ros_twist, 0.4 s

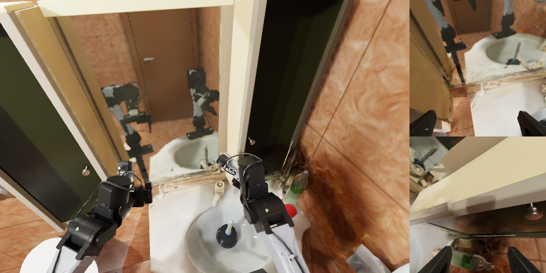R 318 -221 357, 87 -21 -45, 31 -47 82, 63. L 280 176 317, 84 1 -54, 0 -100 -1, 92. Camera -69 -60 895, 71 -1 -71, -3 -100 -1

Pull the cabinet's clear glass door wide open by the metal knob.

right_twist: {linear: {x: 0.032, y: -0.030, z: 0.031}, angular: {x: -0.56, y: -0.30, z: 0.34}}
right_gripper: {position: 0.061}
left_twist: {linear: {x: 0.000, y: 0.000, z: 0.000}, angular: {x: 0.00, y: 0.00, z: 0.00}}
left_gripper: {position: 0.092}
